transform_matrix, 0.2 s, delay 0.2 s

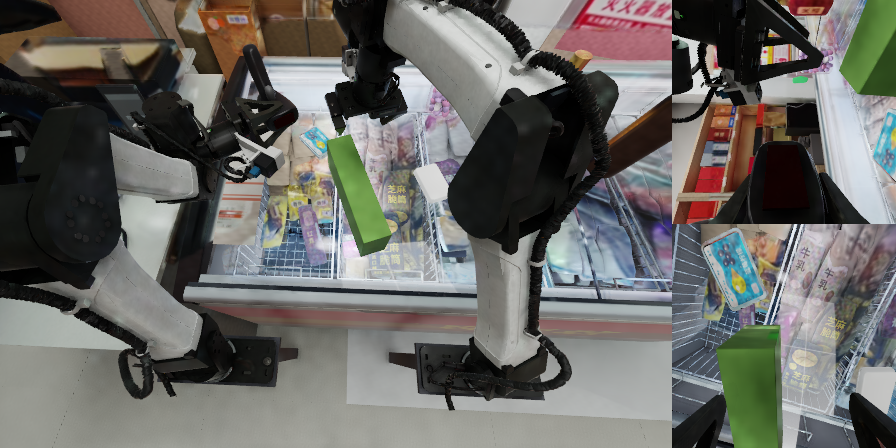R 436 -17 140, 20 8 -98, 33 -94 -1, 90. L 428 144 164, 57 -82 -4, -6 1 -100, 43. Camera 23 10 545, 42 3 -90, 4 -100 -2
right matrix: 0.924 0.328 0.195 0.436 0.318 -0.945 0.080 -0.017 0.211 -0.012 -0.977 0.140; gripper: 0.090
left matrix: -0.820 -0.063 0.570 0.428 -0.571 0.005 -0.821 0.144 0.049 -0.998 -0.040 0.164; gripper: 0.043

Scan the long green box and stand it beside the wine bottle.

right matrix: 0.935 0.324 0.143 0.416 0.324 -0.946 0.025 0.001 0.144 0.023 -0.989 0.133; gripper: 0.091
left gripper: 0.020
